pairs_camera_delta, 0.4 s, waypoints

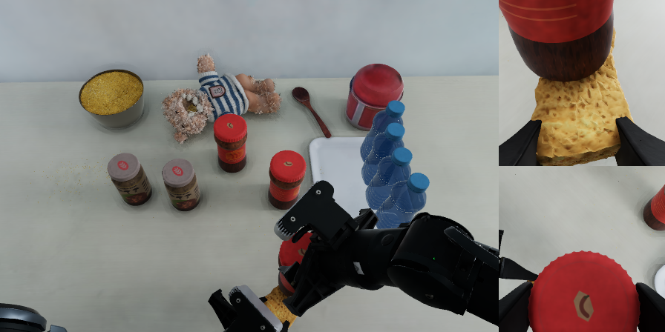R 76 124 512, -38 17 91, 69 -61 40, 67. L 43 240 597, 60 -17 78, 69 61 -40, 44. Camera 702, 0 -55 -84

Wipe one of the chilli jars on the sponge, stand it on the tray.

R: position x=-4 y=-9 z=-1 rotation rx=+1.2 ry=-1.3 rz=+0.9 grip=-41 | L: position x=+4 y=+1 z=-3 rotation rx=+0.5 ry=+0.7 rz=+1.1 grip=-44
